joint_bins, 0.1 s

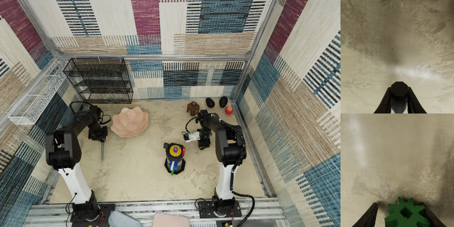R joints 5 113 77 -56 -4 -84, 347 -265 15, -5 6 -100, 100 -3 -5, 60. L joints 4 114 87 -60 -2 -7, 380 341 47, 2 3 -100, 21 -98 -3, 20. Camera -132 -73 893, 64 -1 -77, -3 -100 -1

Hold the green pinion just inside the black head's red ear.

126 128 127 129 124 127 164 128 128 128 128 128 128 19
